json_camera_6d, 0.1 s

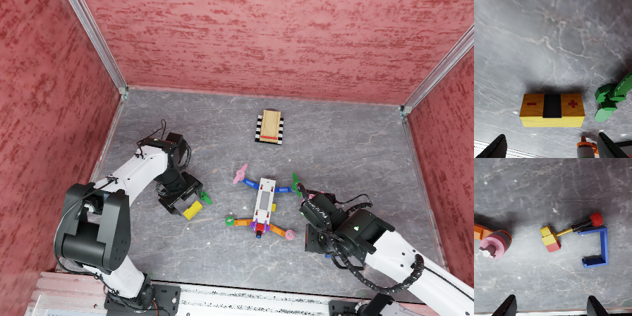R 223 225 698, 3 35 94, 99 11 -7, 56. L -149 141 798, 23 66 72, 69 -63 35, 75. Camera 827, 1 -47 -88
{"right": {"position": [0.223, 0.225, 0.698], "rotation": [0.126, -0.929, 0.347, 0.992, 0.108, -0.069], "gripper": 0.056}, "left": {"position": [-0.149, 0.141, 0.798], "rotation": [-0.685, -0.414, 0.600, 0.691, -0.631, 0.352], "gripper": 0.075}}

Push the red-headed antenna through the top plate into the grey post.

{"right": {"position": [0.248, 0.247, 0.701], "rotation": [0.107, -0.947, 0.303, 0.994, 0.098, -0.045], "gripper": 0.056}, "left": {"position": [-0.149, 0.141, 0.798], "rotation": [-0.685, -0.414, 0.600, 0.691, -0.631, 0.353], "gripper": 0.076}}
